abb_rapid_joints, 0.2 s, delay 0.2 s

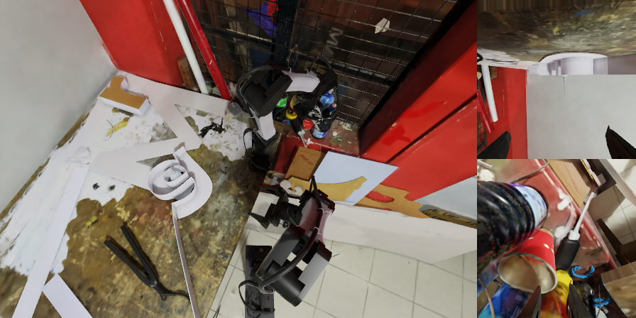R joints -144 76 45 -50 -1 93, -191 -390 60, -12 -12 -98, 82 54 -17, 26. L joints -126 89 46 -72 -65 64, 21 11 125, 84 -39 -38, 43 90 1, 92. Camera 78 230 895, 1 -44 -90, -100 -3 0
T_ROB_R: MoveAbsJ [-144.4,76.1,45.5,-49.9,-1.4,92.8], vmax, fine, tool0;
T_ROB_R: g_MoveTo 25.9;
T_ROB_L: MoveAbsJ [-126.1,89.4,46.1,-71.6,-65.2,64.3], vmax, fine, tool0;
T_ROB_L: g_MoveTo 91.8;

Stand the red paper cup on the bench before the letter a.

T_ROB_R: MoveAbsJ [-144.1,78.4,42.8,-45.4,-1.0,93.6], vmax, fine, tool0;
T_ROB_R: g_MoveTo 26.2;
